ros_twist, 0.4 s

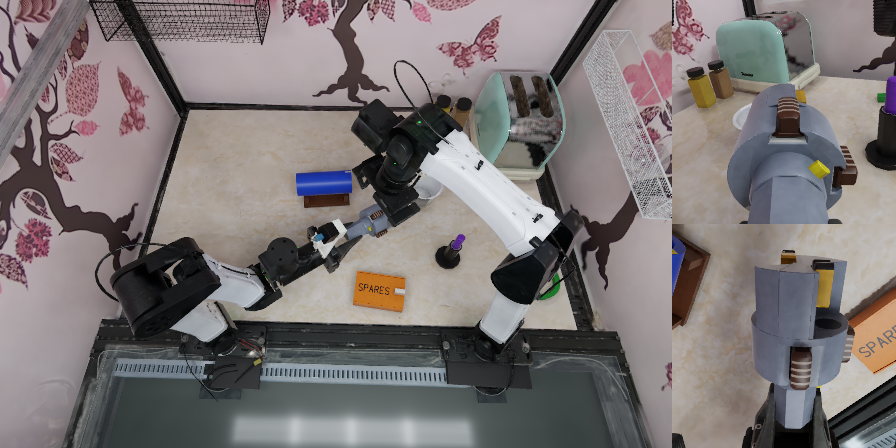R 246 -45 246, 9 17 -98, -81 -57 -17, 94. L 219 7 156, 56 -82 -6, -82 -55 -15, 34. Camera -130 20 875, 46 3 -89, 3 -100 -2

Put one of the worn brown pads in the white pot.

right_twist: {linear: {x: 0.001, y: 0.000, z: -0.007}, angular: {x: -0.01, y: 0.01, z: 0.01}}
right_gripper: {position: 0.094}
left_twist: {linear: {x: -0.002, y: -0.003, z: 0.002}, angular: {x: -0.01, y: 0.00, z: 0.00}}
left_gripper: {position: 0.000}
